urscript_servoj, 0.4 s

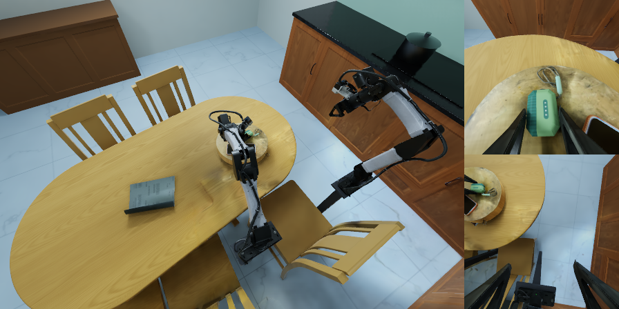R joints -4 78 93 -79 -6 -10, 293 -311 296, 45 8 -89, 13 -99 -2, 92. L joints -13 147 127 -46 50 61, 525 57 82, 9 -80 -59, -100 -10 -2, 47. Camera -84 501 1007, 48 -27 -84, -49 -87 0
servoj([-0.0727, 1.3655, 1.6294, -1.3789, -0.1001, -0.1683]) # right
rq_move(0) # right
servoj([-0.2264, 2.5656, 2.2205, -0.8091, 0.8782, 1.0574]) # left
rq_move(125) # left

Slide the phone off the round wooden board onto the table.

servoj([0.1251, 1.3539, 1.5455, -1.2508, -0.0516, -0.0704]) # right
servoj([-0.1469, 2.4298, 2.2008, -0.8425, 0.8546, 1.0082]) # left
rq_move(155) # left
